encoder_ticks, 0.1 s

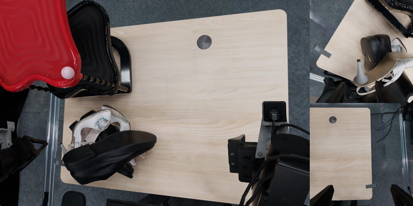R joints -14 77 100 -83 -4 -12, 280 -231 319, 48 -3 -88, -2 -100 2, 92. L joints 53 100 101 -88 14 15, 226 414 213, 21 -10 -97, 58 -79 21, 47. Camera 300 -199 867, 9 34 -94, 3 -94 -34
1894,2922,3182,1098,1997,1914,92,2647,3182,3202,1045,2204,2217,47

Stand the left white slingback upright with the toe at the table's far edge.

1894,2922,3182,1098,1997,1914,92,2674,3202,3184,1044,2227,2211,46
